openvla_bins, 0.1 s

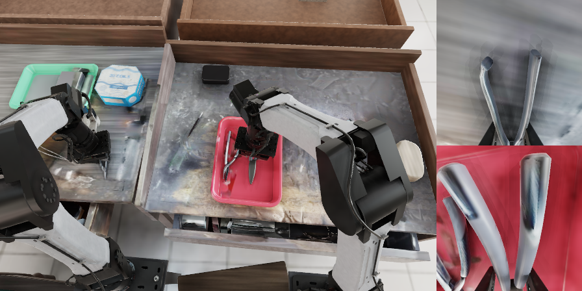R 98 27 755, 2 43 90, 97 21 -12, 31. L -326 37 762, 3 45 89, 97 -21 8, 26. Camera 704, -3 -45 -90

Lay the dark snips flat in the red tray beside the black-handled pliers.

128 128 128 128 128 128 56 128 128 128 128 128 128 38
